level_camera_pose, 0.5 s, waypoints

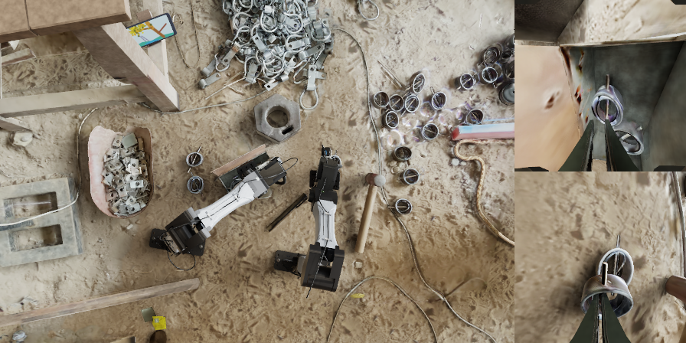R 254 1417 89, 26 88 39, 97 -25 -8, 5. L -33 1382 91, -18 93 32, 46 37 -81, 16. Camera 1444, 0 100 6, 100 0 0
R563854272526588539597475492005 L492846273482593532546537419016

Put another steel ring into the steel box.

R544833273518590539579463548000 L472826256507590544589514456017
